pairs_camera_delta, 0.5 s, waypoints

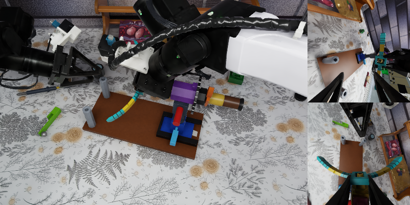R -24 -48 527, -43 18 88, 26 -91 31, 38. L -151 -68 591, 88 17 44, 46 -18 -87, 70. Camera 590, 1 -59 -81

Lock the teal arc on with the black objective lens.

R: position x=-2 y=-2 z=+1 rotation rx=+0.9 ry=+0.0 rz=+0.0 grip=-38 | L: position x=+0 y=+0 z=+0 rotation rx=+0.1 ry=-0.1 rz=+0.1 grip=-1
